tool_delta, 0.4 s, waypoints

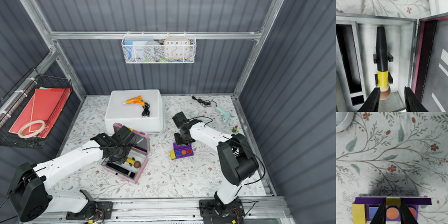R 76 804 452, -6 96 28, 98 1 21, 18. L -227 767 360, -1 95 31, 39 -29 88, 34. Camera 867, -1 77 64, 100 1 0

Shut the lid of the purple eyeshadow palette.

R496499490499527501498 L500500500500500500499
